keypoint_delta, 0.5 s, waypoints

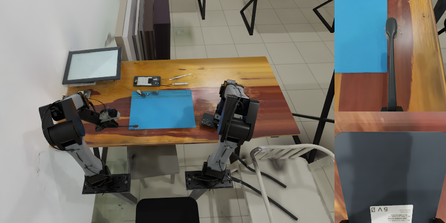R 263 848 455, 1 100 -7, -35 -6 -93, 73. L -265 826 424, 70 71 2, 3 0 -100, 9. Camera 890, -1 85 52, 100 1 0

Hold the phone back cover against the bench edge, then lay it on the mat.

R382476444458493520563507525 L500500500500500507500500493
